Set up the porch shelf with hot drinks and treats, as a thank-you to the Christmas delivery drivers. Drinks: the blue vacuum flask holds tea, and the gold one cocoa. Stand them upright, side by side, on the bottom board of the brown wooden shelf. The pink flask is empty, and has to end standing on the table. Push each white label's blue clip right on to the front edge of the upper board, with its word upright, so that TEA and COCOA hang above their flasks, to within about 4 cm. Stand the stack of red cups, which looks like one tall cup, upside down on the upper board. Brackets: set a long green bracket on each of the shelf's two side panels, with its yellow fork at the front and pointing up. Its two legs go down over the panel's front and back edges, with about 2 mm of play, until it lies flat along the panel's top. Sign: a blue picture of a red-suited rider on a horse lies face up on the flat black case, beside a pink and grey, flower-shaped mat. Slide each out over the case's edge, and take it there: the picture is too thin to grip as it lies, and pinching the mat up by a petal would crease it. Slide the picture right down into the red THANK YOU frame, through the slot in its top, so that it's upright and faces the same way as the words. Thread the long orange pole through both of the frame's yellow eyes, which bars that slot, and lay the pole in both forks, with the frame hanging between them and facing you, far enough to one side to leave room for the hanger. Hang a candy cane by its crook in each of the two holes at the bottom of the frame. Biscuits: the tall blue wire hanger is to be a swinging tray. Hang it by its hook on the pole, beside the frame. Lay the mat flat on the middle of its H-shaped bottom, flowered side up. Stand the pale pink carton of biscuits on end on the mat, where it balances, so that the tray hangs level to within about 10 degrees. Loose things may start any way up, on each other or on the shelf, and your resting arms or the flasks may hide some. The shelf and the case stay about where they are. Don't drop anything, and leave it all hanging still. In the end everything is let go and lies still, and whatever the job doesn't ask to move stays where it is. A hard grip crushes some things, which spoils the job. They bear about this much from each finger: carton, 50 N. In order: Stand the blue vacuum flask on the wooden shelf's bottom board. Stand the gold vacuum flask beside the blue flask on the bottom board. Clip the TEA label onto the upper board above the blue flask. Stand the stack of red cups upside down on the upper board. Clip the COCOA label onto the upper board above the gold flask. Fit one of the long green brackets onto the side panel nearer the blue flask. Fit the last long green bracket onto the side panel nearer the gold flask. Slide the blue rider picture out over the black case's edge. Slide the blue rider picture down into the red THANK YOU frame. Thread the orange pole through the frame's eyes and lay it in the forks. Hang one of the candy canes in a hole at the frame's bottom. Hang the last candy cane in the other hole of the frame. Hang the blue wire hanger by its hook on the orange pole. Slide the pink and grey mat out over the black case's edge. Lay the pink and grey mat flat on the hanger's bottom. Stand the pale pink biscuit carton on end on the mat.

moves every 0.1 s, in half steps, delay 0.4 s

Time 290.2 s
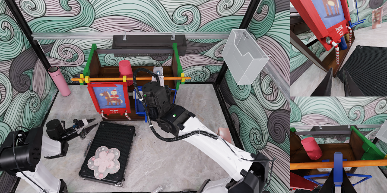C549 R510623378502524597600502497012 L434686369581510558550541423026

R488526505494494498490
R486526504494494498490
R486526504494494498490
R489526504495496496490
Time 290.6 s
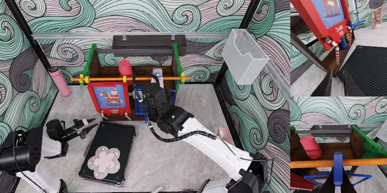C549 R510624378502524597600501497012 L434686369581510558550541423026

R492522504
R493516505
R496508502
hold
hold
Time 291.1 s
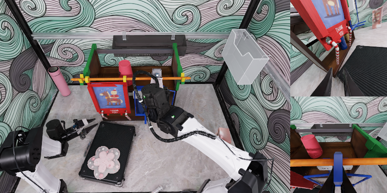C549 R509626378501525597600501499012 L434686369581510558550541423026

hold
hold
hold
R500502500500500500523
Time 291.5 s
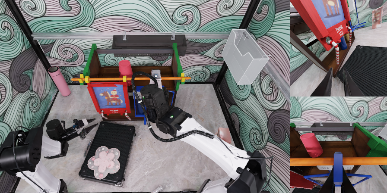C549 R508627378500526597600501500012 L434686369581510558550541423026

R500502500500500500523
R500502500498500499518
hold
hold
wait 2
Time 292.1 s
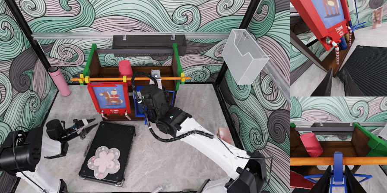C549 R508627378500526597600500500034 L434686369581510558550541423026

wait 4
R500494500
R500494500
R500494500
hold
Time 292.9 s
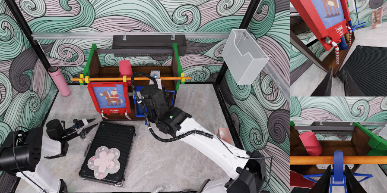C549 R508628378501526596600499500034 L434686369581510558550541423026

hold
hold
hold
hold
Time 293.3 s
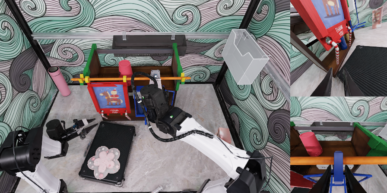C549 R508628378500526596600500500034 L434686369581510558550541423026

R500498497 L495500496491498498500
R500496497 L489502491483494499500
R500492494 L476508472458488494500
R501490493 L468516455435482490500
R502488491 L460508442431476489500
R502488488 L458502438431474489500
R503486484 L456488440437470491500
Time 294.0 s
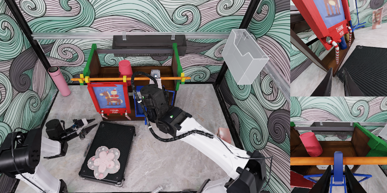C549 R508627378500526596600500500034 L433685368580512558551537422026

R503484481 L457476443443470494500
R506486477 L455468439443468496500
R510484472 L452466433443466496500
R516482466503506503500 L448460425439462498500
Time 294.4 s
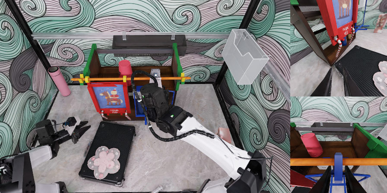C549 R508626378500527596600499500034 L426681361573524564562517424026

R521480460503508503500 L446456418438460500500
R523484451500508497500 L443442413438456503500
R524492447498508493500 L438432409439452504500
R516502435491494474507 L435416419454454508500
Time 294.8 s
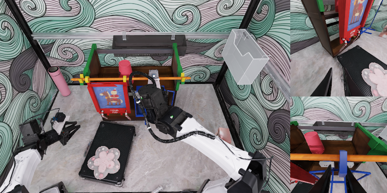C549 R507626376499528596600498502034 L417670355560537571576504435026

R509508427486482457507 L432404432467456511500
R492520420482464441510 L446422455481468510500
R477528415480450428507 L461442475488480508500
R457550414478438421510 L483482486489490501500
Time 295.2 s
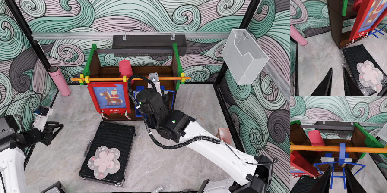C549 R507625369499529596600496502035 L405655346538555575590497457026

R443566416474428418507 L492498491491496498500
R433584415473422417510 L498504493494498498500
R426594417473420417507 L500502494
R420606417471416416510
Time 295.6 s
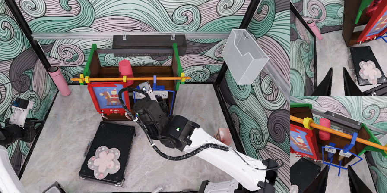C549 R503627357490538592593472522048 L395639340519561577597503474026

R420612417471412416507
R426608417470410420510
R429602414469406425507
R429596414470404430510
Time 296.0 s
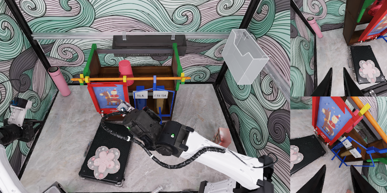C549 R492638344475556579561446557060 L395640339518563575597501476026

R430596412467402433507
R433596412466400438505
R435596409466396440500
R442598407465392442500
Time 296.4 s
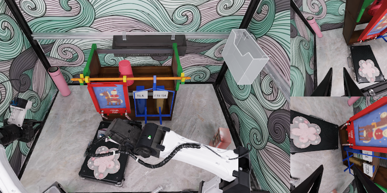C549 R478654333471576558508442581073 L395640339518563575597501475026

R448600404467390443500
R458600407465388445500
R469600409463388445500
R475596427466402453500
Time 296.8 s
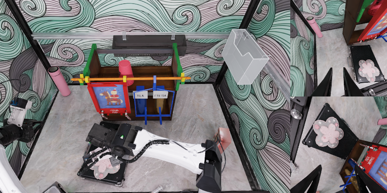C549 R465667323475591532455459579079 L395640339518563575597501475026

R477590444471416460500
R488570461478442471500
R493552474483462480500
R514530478487478484500
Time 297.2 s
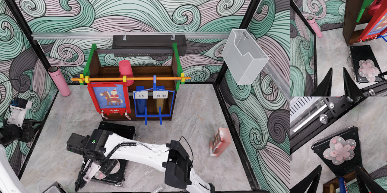C549 R452682313486599509414483548079 L395640339518563575597501475026

R521516481490488487500
R525512482490492487500
R523512482490494487500
R523512482492496488500
